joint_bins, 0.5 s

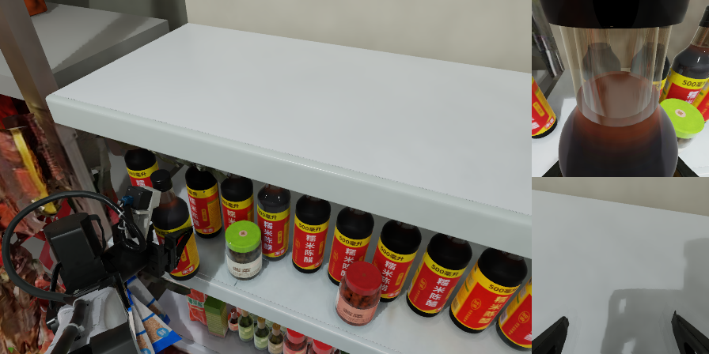R joints -19 67 103 -70 -15 -11, 274 -275 419, 85 -1 -52, 0 -100 1, 92. L joints 40 55 15 15 57 21, 280 278 152, 92 -33 -22, -34 -94 2, 64. Camera -132 39 638, 76 12 -64, 16 -99 0

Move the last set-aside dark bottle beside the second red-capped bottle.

128 128 128 128 128 128 255 121 189 156 173 110 116 65
